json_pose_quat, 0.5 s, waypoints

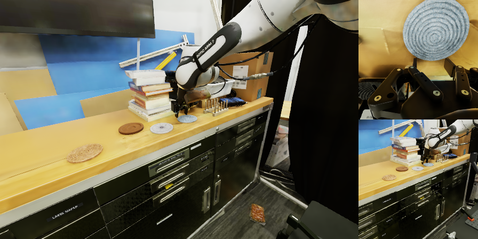R 764 -63 356, 32 0 -95, -3 100 -1, 60. Camera 158 338 626, 78 -50 -38, -55 -83 -4
{"arm": {"position": [0.764, -0.063, 0.356], "rotation": [0.162, -0.018, 0.987, -0.002], "gripper": 0.060}}

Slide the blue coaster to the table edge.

{"arm": {"position": [0.707, -0.065, 0.352], "rotation": [0.172, -0.018, 0.985, 0.001]}}
